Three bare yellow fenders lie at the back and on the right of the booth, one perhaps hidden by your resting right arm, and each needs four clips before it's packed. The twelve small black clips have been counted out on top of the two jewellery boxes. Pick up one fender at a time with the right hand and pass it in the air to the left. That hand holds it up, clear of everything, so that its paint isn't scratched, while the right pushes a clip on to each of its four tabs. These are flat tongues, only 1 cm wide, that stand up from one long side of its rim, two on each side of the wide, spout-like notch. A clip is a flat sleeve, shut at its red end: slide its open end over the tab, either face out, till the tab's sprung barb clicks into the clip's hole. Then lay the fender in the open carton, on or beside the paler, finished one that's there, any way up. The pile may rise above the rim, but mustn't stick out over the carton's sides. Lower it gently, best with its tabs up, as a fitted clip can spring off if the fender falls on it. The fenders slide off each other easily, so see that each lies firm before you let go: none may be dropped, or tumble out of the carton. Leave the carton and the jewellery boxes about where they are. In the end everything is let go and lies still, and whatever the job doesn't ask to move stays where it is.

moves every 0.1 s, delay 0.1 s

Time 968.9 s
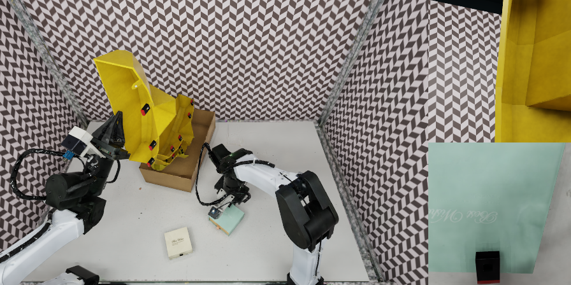C550 R510705355498600504418496557027 L443597356538435566589508456003

R502512496496500498500
R502512496496500498500
R502511495496500498500
R502508496497500498500
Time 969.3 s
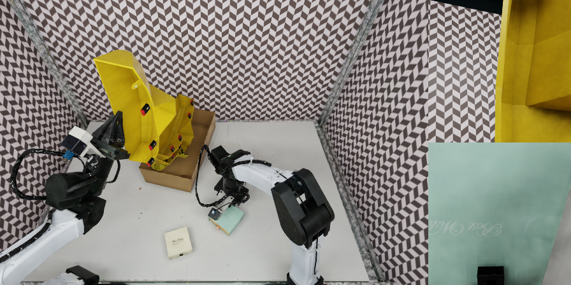C550 R510708355499600501418499557027 L443597356538435565589508456003

R501505497
R501503497
R502503497
R502503498
R502503498
R501503497
R501502497
R501502498
R502502498
R502502498
R501502498
R501502498
R501502498
R501502498
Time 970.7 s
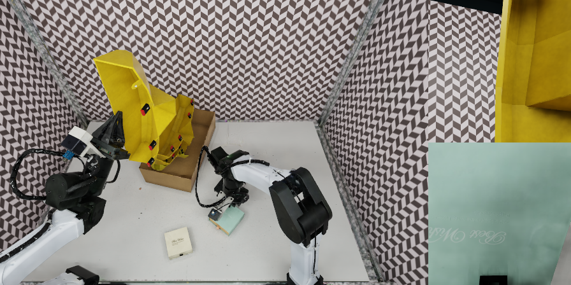C550 R510708354500600501418500557027 L443597356538435565589508456003

R501501498
R501501498
R501501498
R501501498
R501501498
R502501498
R502501498
R501501498
R501501498
R501501498
R502501499499500500473
R501501498499500500473
R499501500500499501488
R499501500500499501488
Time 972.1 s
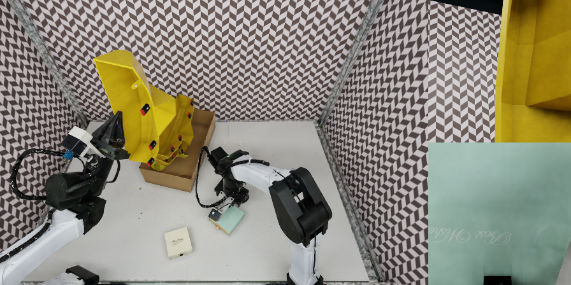C550 R511708354501600500418501557013 L443597356538435565589508456003

R499501500500500501488
R497495502502500502490
R495489504504500503490
R494478506507500505490
R494467508510500507490
R491455507511504509490
R488444506511508511490
R488453505509507510490
R488464506507505508490
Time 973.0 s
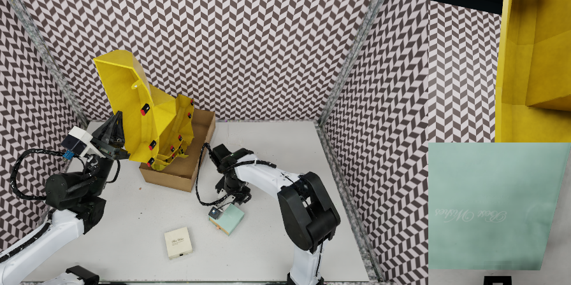C550 R511700354497600505420494560013 L443597356538435565589508456003

R490474506506503507490
R490478507506502506490
R490478508507501506490
R490477508507501506490
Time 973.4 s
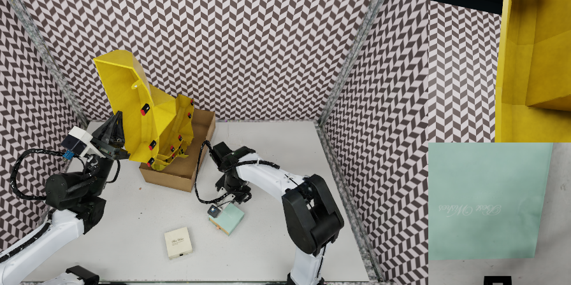C550 R510699354496600505421494562013 L443597356538435565589508456003

R491479508506501506490
R493484506505501504490
R496493503502500502490
hold
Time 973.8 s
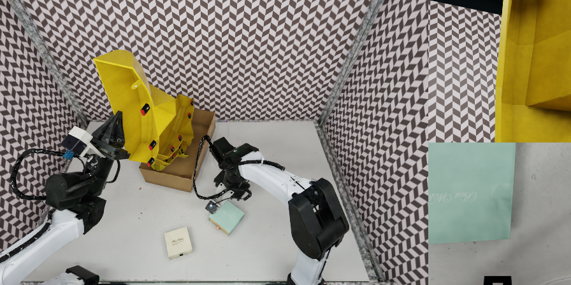C550 R508693355491599510422487562013 L443597356538435565589508456003

hold
R500502501
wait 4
R500502500
R501502500
R501502500
R500502500
R501502500
R501502500
hold
hold
R496489498501507504490
R491478496502514509490
R487467494504520513490
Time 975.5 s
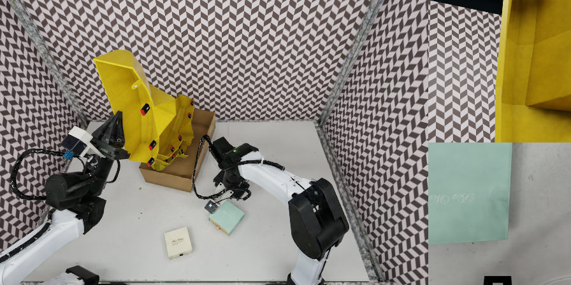C550 R507693355490599510425486565013 L443597356538435565589508456003

R484458493505524516490
R483454492506525517490
R483456493505527518490
R483457494504527518490
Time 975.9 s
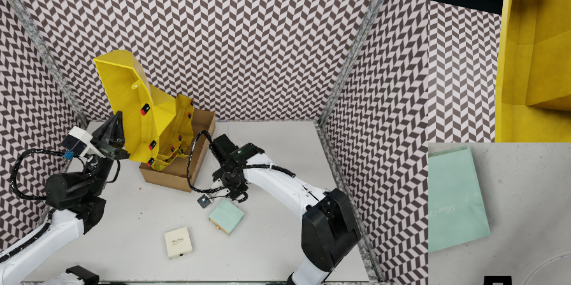C550 R503682353480596518443474578013 L443597356538435565589508456003

R483457495504527519490
R483455495503527520490
R483454495502527520490
R482452496501527522490
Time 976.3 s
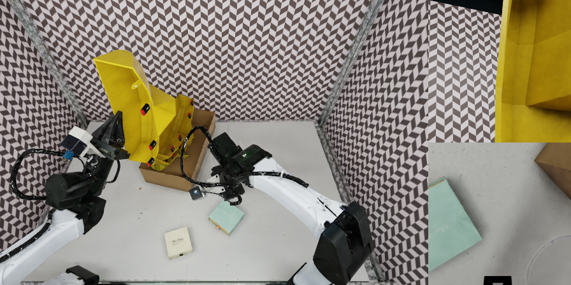C550 R499672350472592525467466588013 L443597356538435565589508456003

R482452496500526522490
R483453495498525523490
R483452494497525524490
R484453493496524524490
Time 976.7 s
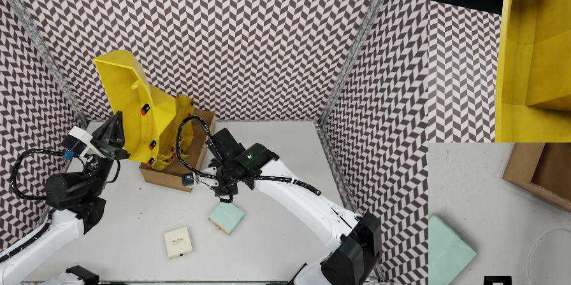C550 R494661349462587532495463593013 L443597356538435565589508456003

R484452492495523525490
R484452492495522525490
R485452493494522526490
R485452493494521527490
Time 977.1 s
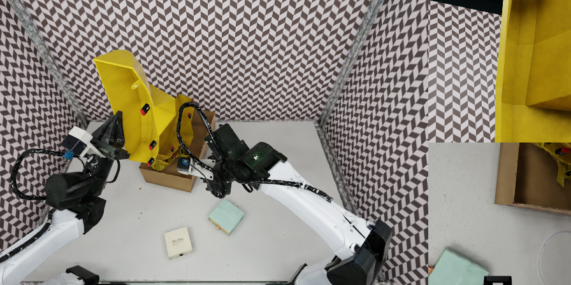C550 R490651346453581536520470593013 L443597356538435565589508456003

R485451494494520528490
R484450495494520529490
R483448496494519530490
R483447496494519530490
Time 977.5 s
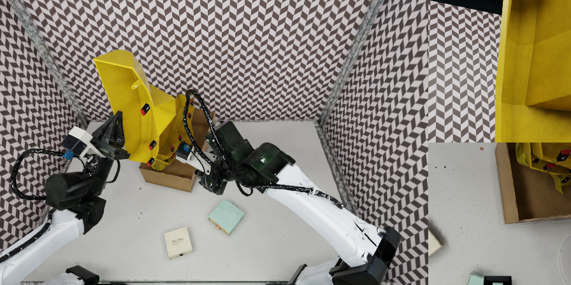C550 R486642344444574538542485590013 L443597356538435565589508456003

R483446496494518531490
R483444496494517531490
R484443497494517531490
R484441497493517532490
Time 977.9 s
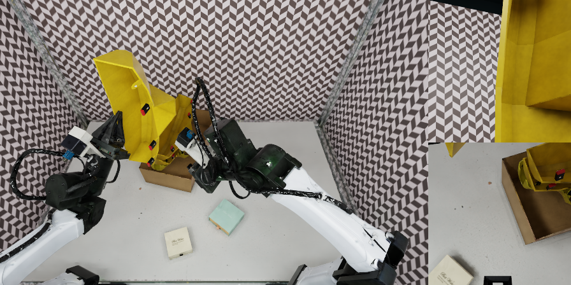C550 R481633342436565541557504582013 L443597356538435565589508456003

R485441497493517532490
R487440497492517532490
R488439497492517532490
R489438498492516532490
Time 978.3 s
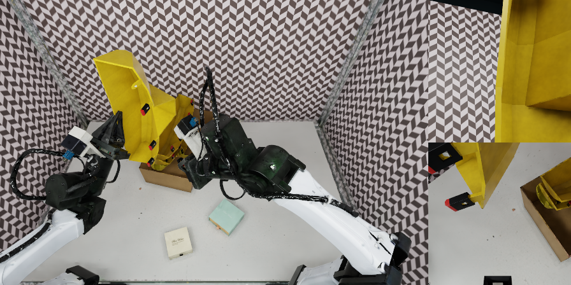C550 R476623339428554543563527573013 L443597356538435565589508456003

R490439499491516532490
R490440500490515532490
R490441500489514532490
R489443500488513532490
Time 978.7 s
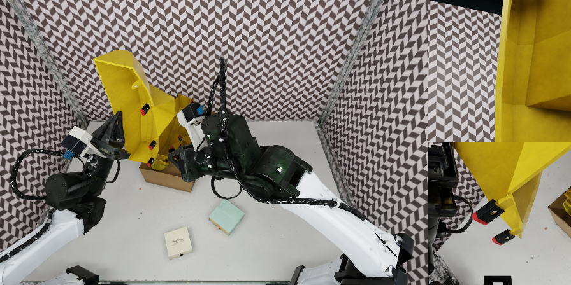C550 R472610336421542545561551560014 L443597356538435565589508456003

R488445501487512531490
R487447501486511531490
R488448501486510531490
R490448500486508531490
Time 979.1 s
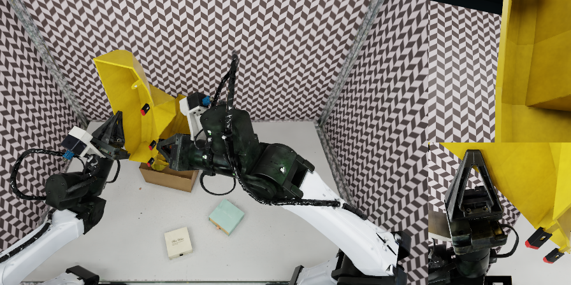C550 R467600334417530546552572546013 L443597356538435565589508456003

R491447500486507532490
R492446499486507532490
R492446498486506532490
R492446498485505532490
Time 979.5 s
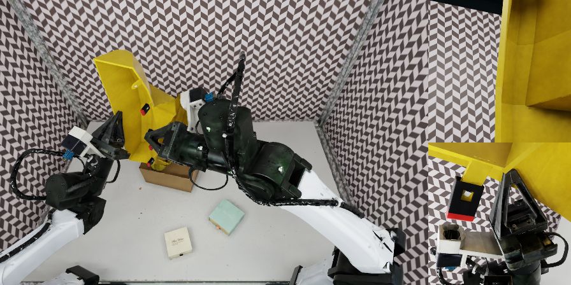C550 R462591333413519545535589530013 L443597356538435565589508456003

R493445499485506532490
R493445499485506533490
R494445499485505533490
R494449509487505530490
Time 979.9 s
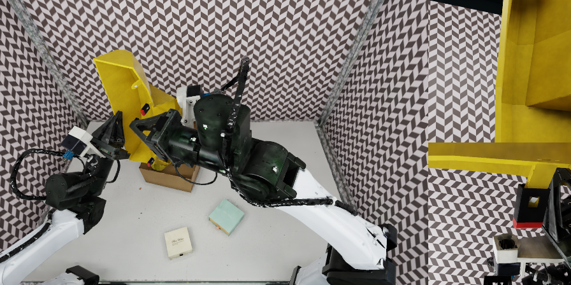C550 R457581331411506545514598514013 L443597356538435565589508456003

R493452519489506526490
R497461518494505520490
R503472512497505515490
R508478507499504511490
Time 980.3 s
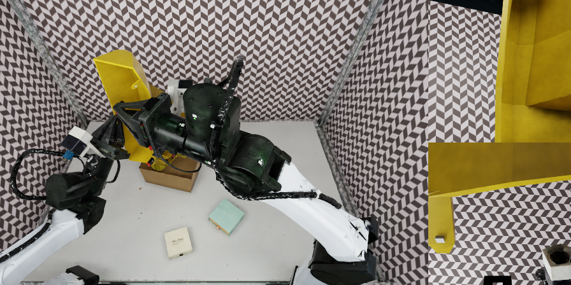C550 R453575334412498547500600503013 L443597356538435565589508456003

R510478504501504510490
R510479504502504509490
R510478504502504509490
R509481503502503507490
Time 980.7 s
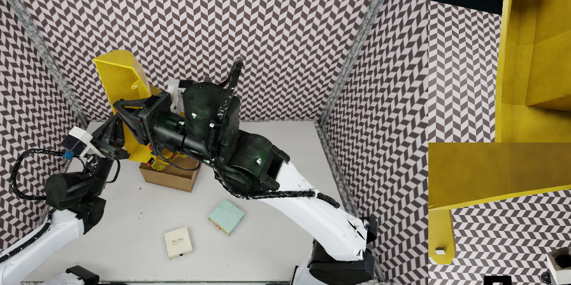C550 R453573335412496548497600502013 L443597356538435565589508456003

R508484501502502506490
R507488499502502504490
R505491498502501503490
R504495498
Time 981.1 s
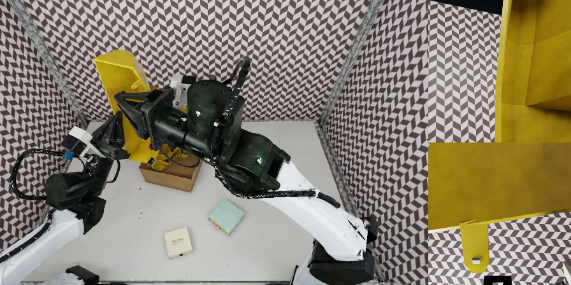C550 R455569336414491550492600504013 L443597356538435565589508456003

R501499498
R498504499
R496507500
R496507500
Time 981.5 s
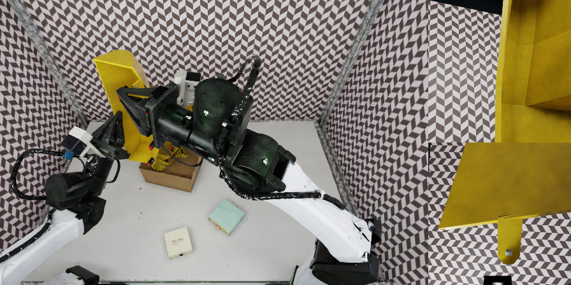C550 R456568335414489550490599505013 L443597356538435565589508456003

R497505500
R498504500
R498504501
R500504503
R501503505500501498490
R503503507500502498490
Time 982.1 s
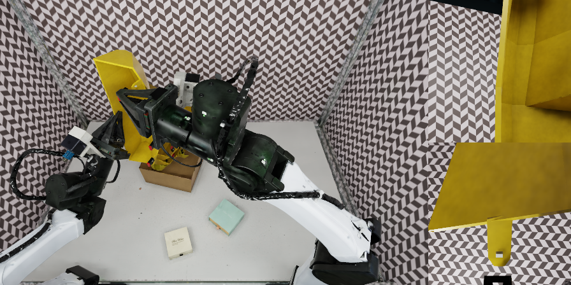C550 R456568336414489550490599505013 L443597356538435565589508456003

R505502511500503499490
R509501516500504499490
R510501519500505499490
R510501518500505499490
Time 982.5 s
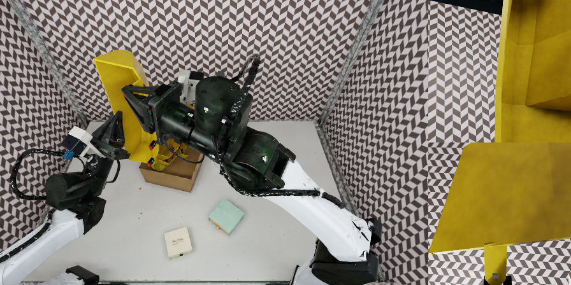C550 R458569340416490554491599505013 L443597357538435566589508456003

R507501512500503499490
R503500506
R502500504 L500499498
R501500503 L500499498
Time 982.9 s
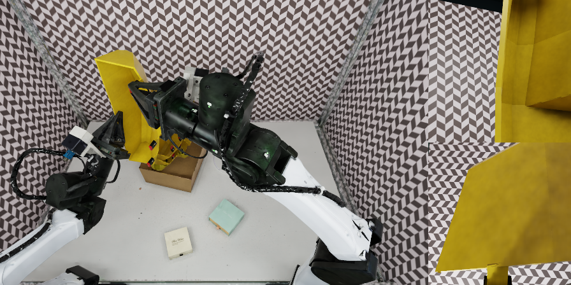C550 R459569342417490555491600505013 L443597357538435566589508456003

R501500502 L500499498
R501500502
R500500502 L500499498
R499500499500500500490
R497500496500499500490
R496500494
R495500493500498500490
R494500492
R494502493
R495503494 L500502502
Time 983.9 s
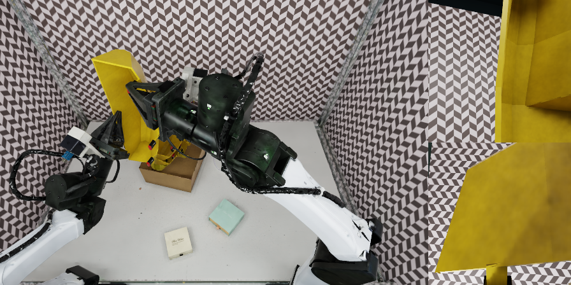C550 R458568341417489555490599505013 L442596356538434565590508456003

R496503496 L501503502
R496504496 L501503502
R496504496499498498490 L501503502
R496504496499498498490 L501503503
R497504497499498498490 L501503502
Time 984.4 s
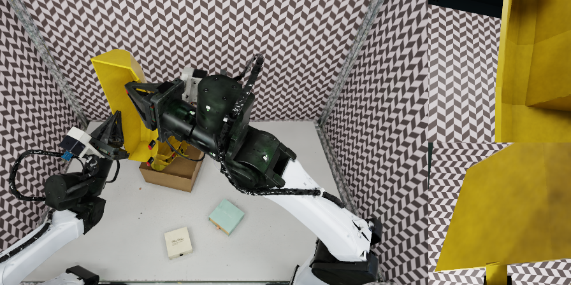C550 R458568340417489555490599505013 L442596356538434565589508456003

R497504498 L501503502
R497503498 L501503502
R497503498 L501503502
R497503499 L501503502
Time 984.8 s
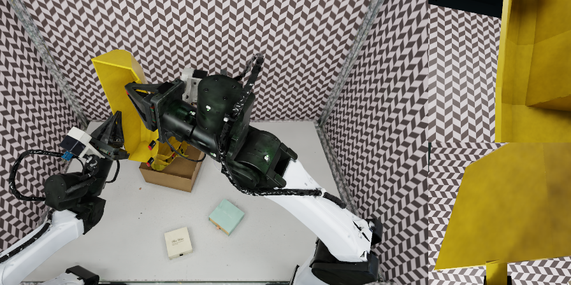C550 R459568340417490555491599505013 L442596356538434564589508455003

R496503500 L500503503
R496502500 L500503503
R496502500 L500503502
R497502500 L501503502
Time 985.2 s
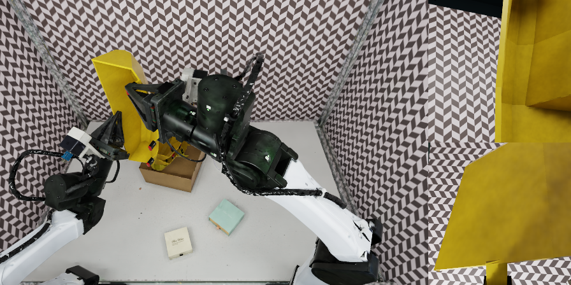C550 R458568340417490555491599505013 L443596356538434564589508455003

R497503499 L501502502
R497502499 L500502502
R497502499 L500502502
R497502499 L500502502
R497502499 L501502502
R497502499 L500502502
R498502499 L500502502
R498502499 L500502502
R498503499 L501502502
R498503499 L501502502
R498502499 L500502502
R498502499500499499514 L500502502
R498502499500499499511 L500502502
R498502499500499499509 L501502502
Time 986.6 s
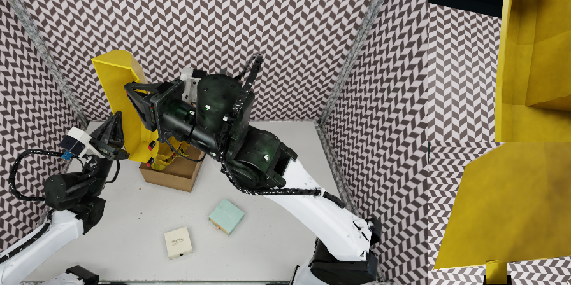C550 R456570338414492551493600504025 L443597357539436566589508455003

R506496505501504502500 L499497498
R513488507502506504500 L498493495503500497497
R515485506502506505500 L497492494504500497497
R524482499503506506500 L497493494504500497497
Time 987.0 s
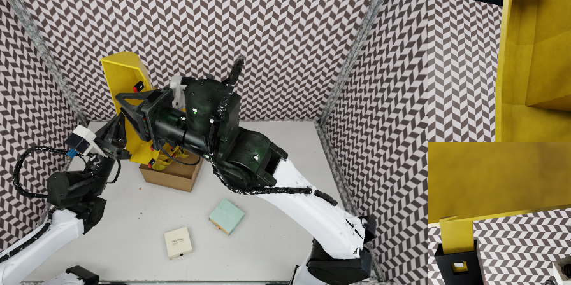C550 R453574338413496549496600502024 L443598358539437568589508456003

R531483493503506505500 L498493494504501498497
R540487485502505505500 L499496496
R544489481502504504500 L499498498
R537495483501503503500
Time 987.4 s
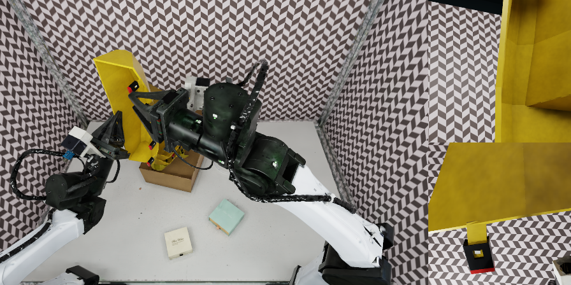C550 R464571335415492553493600504024 L442596356538434565590508456003

R533497482 L502505504496501501497
R532502481 L503509508492502502497
R523505486 L503509509492501502497
R514503493 L503515517486501504497
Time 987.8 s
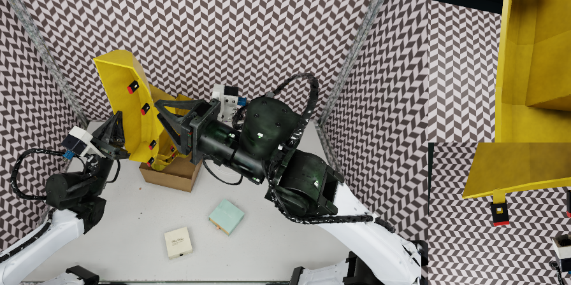C550 R475570327416489553491599505024 L443598358538437567589507455003

R505503500 L502519523482500506497
R498508503 L501523529477500507497
R496508503 L501522530476500507497
R497506503 L501521530475500507497
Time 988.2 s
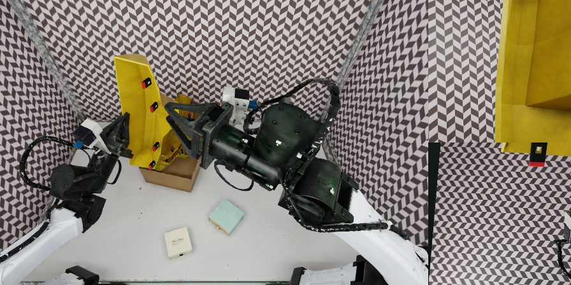C550 R477569327416488553490599505024 L443607366541454579590503456003

R498506503 L502522530475500507497
R497506502 L503525532473500507497
R497505502 L503529533472500507497
R498504501 L503531532472500507497
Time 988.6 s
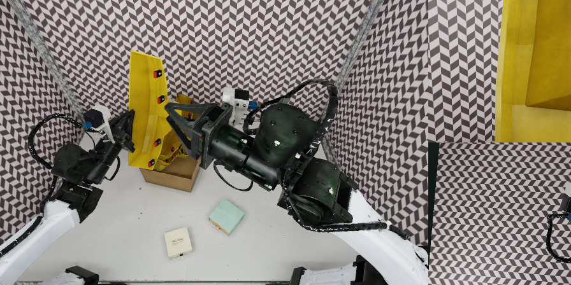C550 R477570327417489554490599505024 L444614376541478588590498457003

R498503501 L502531530472500506497
L502529528473500506497
L501527527474500505497
L501525526474500505497
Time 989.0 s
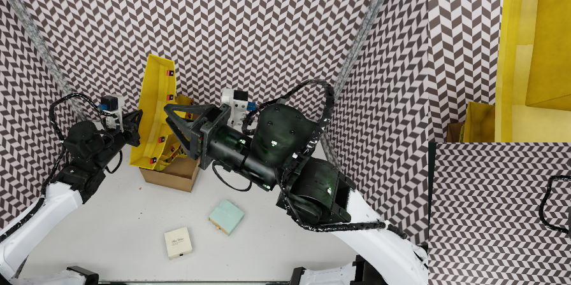C550 R476571327417490554491599505024 L444624386540506591592493460003

L501525525474500504497
L501525525474500504497
L501526523474500504497
L500526523473499504497
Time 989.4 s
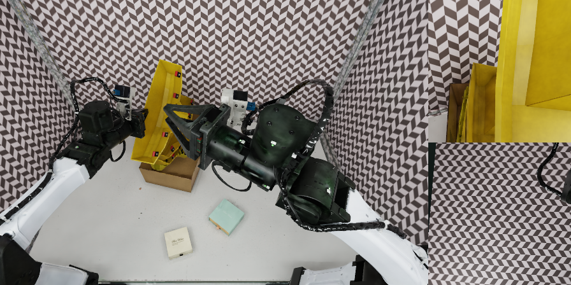C550 R476571327417490554491600504024 L445633396537532587593488465003

L500527522473499503497
L500526520473499503497
L499527518473498503497
L499527516474498503497
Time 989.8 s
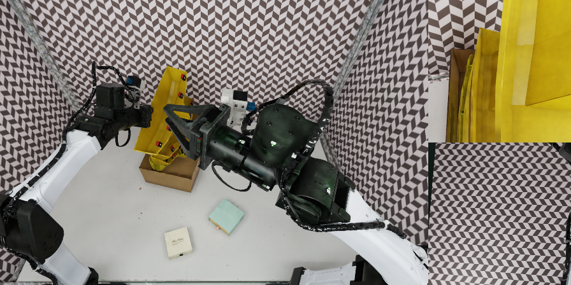C550 R476571327417490554491600505024 L446641406533555577594484471003

L499525512476499502497
L497520504481499501497
L497516501487499500497
L499512499491500500497
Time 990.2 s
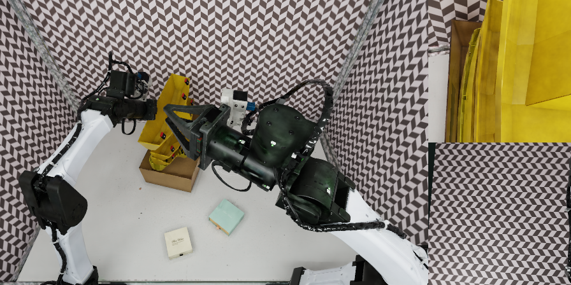C550 R476571327417490554491600505024 L446649412529569566596482477003

L501507503495501499497
L501504506497501499497
L501503506498501498497
L501501506
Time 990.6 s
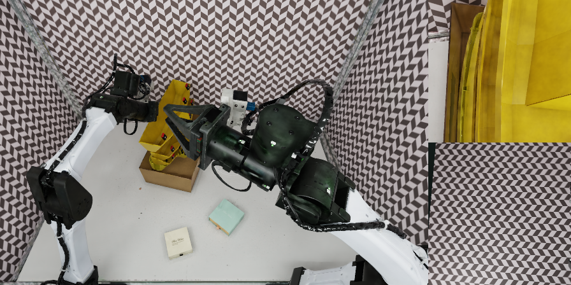C550 R476571327417490554491600505024 L446653413528572563596482477003

L501500506498501498497
L501499507
L501498506
L500498501
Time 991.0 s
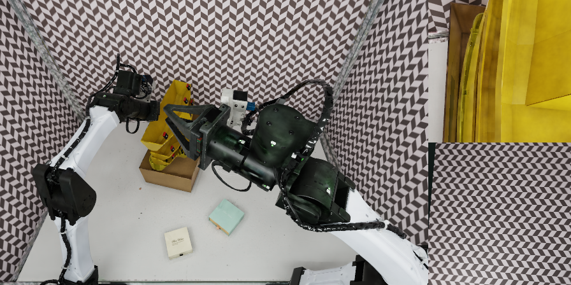C550 R476571327417490554491600505024 L447654416528572563596482478003

L500497499
L500496499
L500495499
L500495499
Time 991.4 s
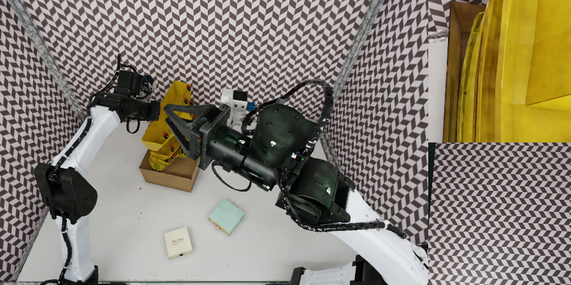C550 R476571327417490554491600505024 L447654416528573563596482478003

L500496500
hold
hold
L501502499
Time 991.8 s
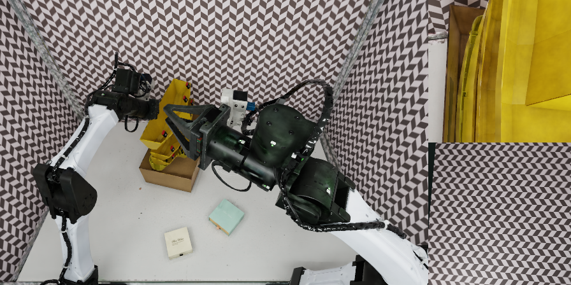C550 R476571327417490554491600505024 L446653416530572562595480477003

hold
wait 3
L501501503
L501503505
L502505507
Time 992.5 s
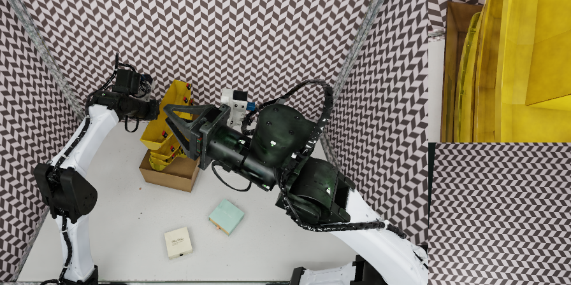C550 R476571327417490554491600505024 L447654416530573562595480477003

L502506508
L503505508
L503503509
L503502509
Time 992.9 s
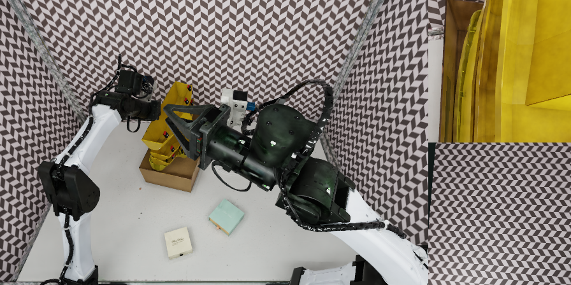C550 R476571327417490554491600505024 L447656418530574561595480477003

L503503509
L503505509
L503507510
L503505510
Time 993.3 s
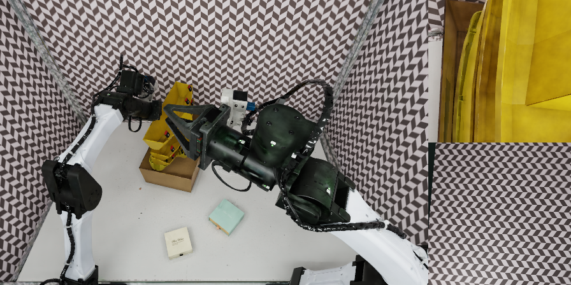C550 R476571327417490554491600505024 L447659419530574560595480478003

L502503511503500500497
L502501511504500500497
L502501511504500500497
L501501511504499500497
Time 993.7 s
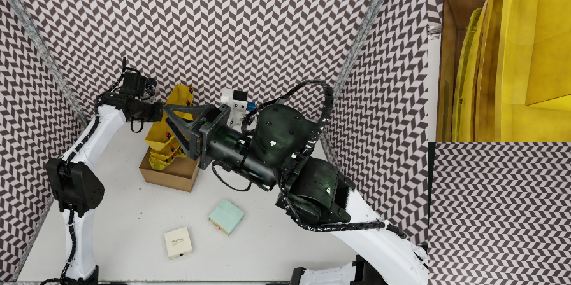C550 R476571327417490554491600505024 L448661421530574560595480478003

L501503509503499500497
L500505508
L499507507
L499510506
